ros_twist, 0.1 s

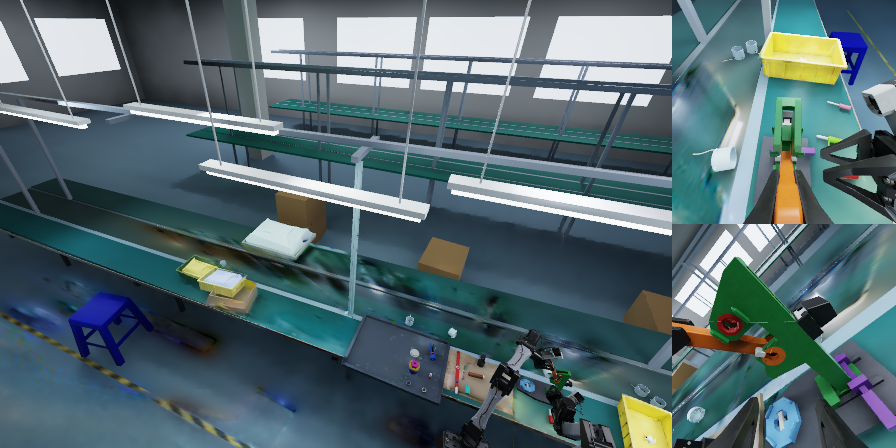R 351 -229 137, 96 -16 -22, -27 -72 -64, 47. L 421 -197 223, -7 -87 -49, -100 6 2, 12. Camera -861 589 1754, 80 25 -54, 30 -95 0

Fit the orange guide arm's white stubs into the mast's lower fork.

right_twist: {linear: {x: 0.000, y: 0.000, z: 0.000}, angular: {x: 0.00, y: 0.00, z: 0.00}}
right_gripper: {position: 0.048}
left_twist: {linear: {x: -0.004, y: 0.000, z: -0.004}, angular: {x: 0.03, y: 0.11, z: 0.10}}
left_gripper: {position: 0.009}
